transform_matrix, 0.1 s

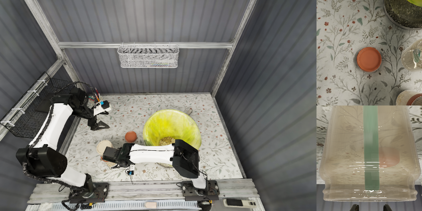R 190 77 127, 63 4 -77, -6 100 0, 24. L 303 210 258, 15 -63 -76, -97 -25 1, 94. Camera -130 -71 883, 65 -1 -76, -2 -100 0
right matrix: -0.773 -0.059 0.631 0.190 -0.045 0.998 0.038 0.077 -0.632 0.001 -0.775 0.127; gripper: 0.024
left matrix: 0.199 -0.968 0.154 0.303 -0.738 -0.252 -0.626 0.210 0.644 0.011 -0.765 0.258; gripper: 0.094

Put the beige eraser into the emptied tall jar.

right matrix: -0.734 0.076 0.674 0.168 0.182 0.980 0.087 0.085 -0.654 0.186 -0.733 0.188
left matrix: 0.199 -0.968 0.154 0.303 -0.737 -0.251 -0.628 0.210 0.646 0.011 -0.763 0.258
